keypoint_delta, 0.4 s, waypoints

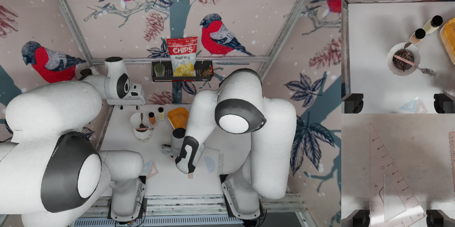R 39 873 384, 0 100 0, 97 0 -23, 62. L -233 571 539, 0 100 -1, 100 0 -1, 78. Camera 894, -1 76 65, 100 1 0

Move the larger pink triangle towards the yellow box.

R500508501503499499494500501 L500500500505500500496500500
